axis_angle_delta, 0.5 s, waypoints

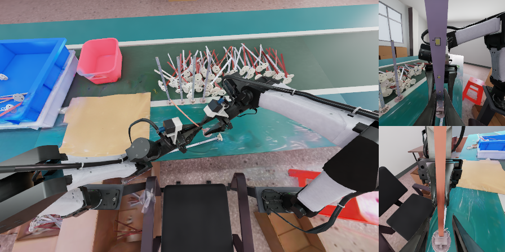R 261 -51 173, -45 81 -38, 89 44 -12, 38. L 252 -24 213, 47 -87 17, -88 -45 13, 10. Camera 95 1 610, 37 1 -93, 1 -100 -1

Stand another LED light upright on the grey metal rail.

right position: 1.5 -3.1 1.1; rotation: -0.87 0.09 0.48 1.8; gripper: 3.9
left position: 1.1 2.5 -1.2; rotation: 0.25 0.37 0.90 5.4; gripper: 0.0
